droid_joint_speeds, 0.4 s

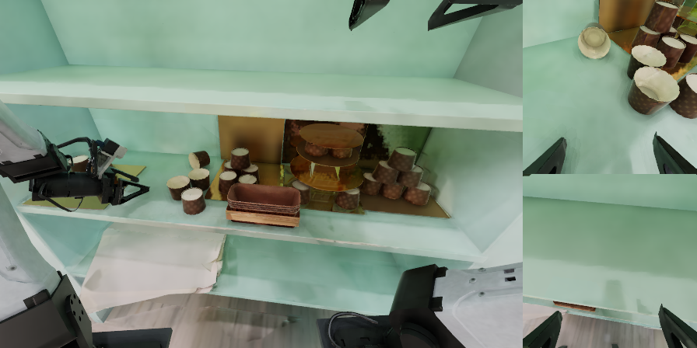R joints 47 61 105 -89 39 31, 194 -176 418, 83 -2 -55, -2 -100 2, 92. L joints 33 118 65 -27 65 71, 388 299 46, 55 -72 -42, -75 -65 14, 77. Camera -94 -4 402, 82 -6 -56, -6 -100 2

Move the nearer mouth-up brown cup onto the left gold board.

[0.00, 0.00, 0.00, 0.00, 0.00, 0.00, 0.00, -0.06, 0.17, 0.07, -0.47, 0.24, 0.65, 0.16]
